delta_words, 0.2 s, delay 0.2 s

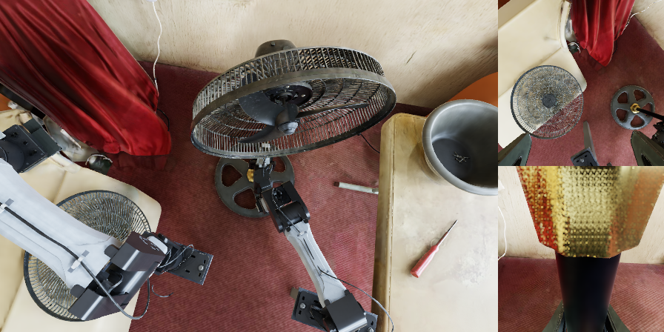R 54 1005 441, 5 9 100, 100 6 -5, 33. L -428 488 193, -33 87 37, 75 0 66, 92. Camera 799, 0 94 34, 100 0 0

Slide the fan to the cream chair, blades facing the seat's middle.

R left 42 up 45 away 2 tipaway 2 cw 14 tipleft 2 close 33
